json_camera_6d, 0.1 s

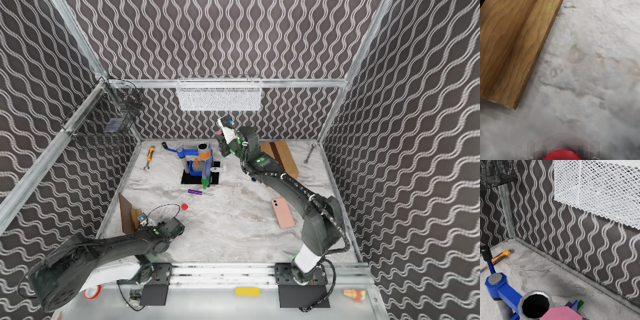R -81 -98 753, -64 -48 60, 76 -51 40, 22. L -386 315 855, -52 2 85, 70 -56 44, 30. Camera 883, 1 -62 -79
{"right": {"position": [-0.081, -0.098, 0.753], "rotation": [-0.115, -0.717, -0.688, 0.761, -0.509, 0.403], "gripper": 0.022}, "left": {"position": [-0.386, 0.315, 0.855], "rotation": [-0.484, -0.829, -0.279, 0.701, -0.559, 0.444], "gripper": 0.030}}

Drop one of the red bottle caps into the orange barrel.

{"right": {"position": [-0.081, -0.098, 0.753], "rotation": [-0.115, -0.717, -0.687, 0.762, -0.508, 0.403], "gripper": 0.011}, "left": {"position": [-0.379, 0.292, 0.833], "rotation": [-0.494, -0.834, -0.247, 0.719, -0.552, 0.424], "gripper": 0.025}}
